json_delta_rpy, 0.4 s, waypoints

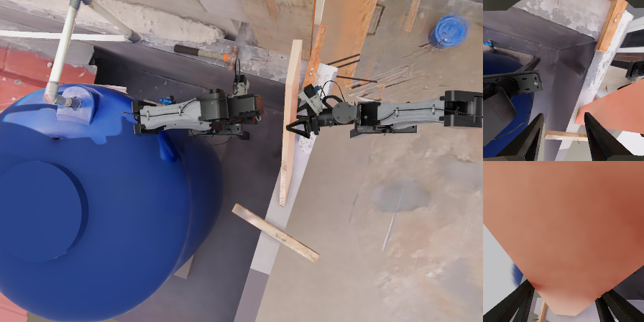R -7 19 185, -6 98 -20, 60 -12 -79, 78. L 15 159 196, 3 -21 -98, -3 -98 21, 60. Camera -122 -3 1400, -1 15 -99, 0 -99 -15

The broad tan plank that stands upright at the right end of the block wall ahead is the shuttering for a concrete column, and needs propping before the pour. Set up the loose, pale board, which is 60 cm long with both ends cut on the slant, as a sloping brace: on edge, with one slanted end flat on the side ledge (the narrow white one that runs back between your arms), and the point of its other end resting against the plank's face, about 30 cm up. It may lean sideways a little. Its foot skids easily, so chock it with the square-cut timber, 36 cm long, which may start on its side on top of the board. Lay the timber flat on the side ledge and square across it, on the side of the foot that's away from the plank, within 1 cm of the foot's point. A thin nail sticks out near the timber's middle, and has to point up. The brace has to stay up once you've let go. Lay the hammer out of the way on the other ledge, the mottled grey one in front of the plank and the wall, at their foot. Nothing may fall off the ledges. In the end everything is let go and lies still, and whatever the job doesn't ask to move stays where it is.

{"right": {"position": {"x": 2.4, "y": 1.6, "z": 13.6}, "rotation": {"roll": 2.2, "pitch": 0.0, "yaw": -1.1}, "grip": 0.40}, "left": {"position": {"x": -52.6, "y": -24.8, "z": 23.9}, "rotation": {"roll": -1.8, "pitch": -1.5, "yaw": -18.8}, "grip": 0.66}}
